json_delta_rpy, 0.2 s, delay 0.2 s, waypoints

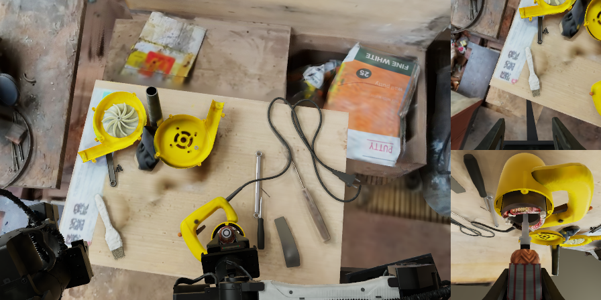R 176 46 153, 63 -7 -77, 10 99 -2, 32. L 218 332 222, 43 0 -90, 0 -100 0, 51. Camera 136 59 962, 26 -6 -96, -23 -97 0

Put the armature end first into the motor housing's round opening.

{"right": {"position": {"x": 2.8, "y": -2.4, "z": -2.6}, "rotation": {"roll": 1.7, "pitch": -1.9, "yaw": 0.0}, "grip": 0.00}, "left": {"position": {"x": -0.2, "y": -0.6, "z": -0.9}, "rotation": {"roll": 0.2, "pitch": 0.2, "yaw": 0.3}}}
